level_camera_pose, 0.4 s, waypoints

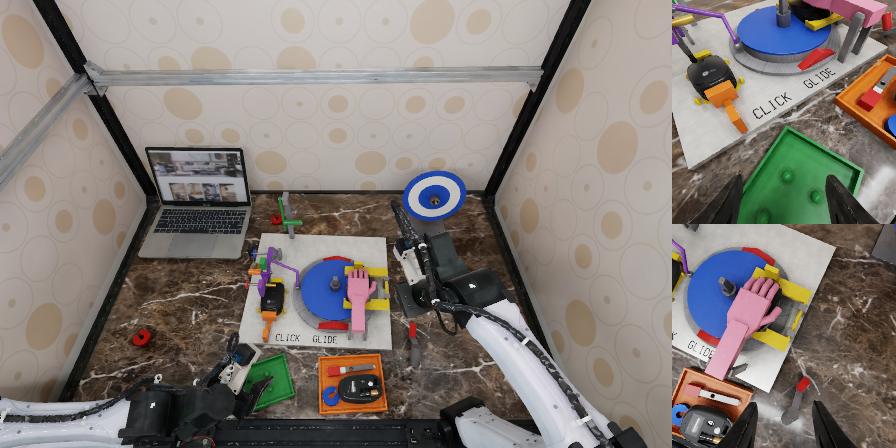R 155 678 378, -19 87 46, 93 0 38, 42. L -175 815 261, 50 56 66, 79 3 -62, 64. Camera 879, 0 76 65, 100 0 0
R539669345481587546593500538042 L456704315550556566579503438064

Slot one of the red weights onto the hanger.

L436701323504553585600504493064
